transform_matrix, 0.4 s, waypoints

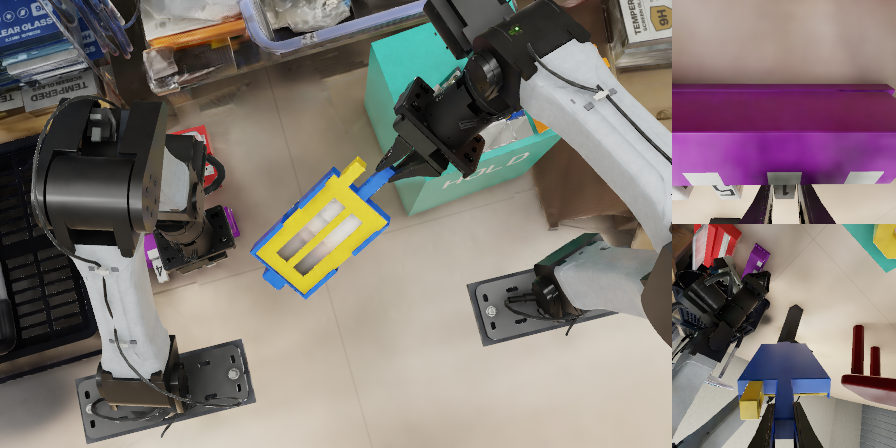R 174 -68 341, -21 67 -72, -76 -57 -31, 14. L 176 185 31, -19 -4 -98, 13 -99 1, 19. Camera -8 36 1157, 16 -4 -99, -23 -97 0
right matrix: 0.621 -0.756 -0.207 0.174 -0.477 -0.574 0.665 -0.068 -0.622 -0.315 -0.717 0.341; gripper: 0.014
left matrix: 0.974 0.128 -0.188 0.176 0.123 -0.992 -0.035 0.185 -0.191 0.011 -0.982 0.031; gripper: 0.019

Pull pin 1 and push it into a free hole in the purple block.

right matrix: 0.621 -0.756 -0.207 0.174 -0.477 -0.574 0.666 -0.068 -0.622 -0.315 -0.717 0.341; gripper: 0.000
left matrix: 0.974 0.128 -0.189 0.175 0.125 -0.992 -0.027 0.186 -0.191 0.002 -0.982 0.031; gripper: 0.025
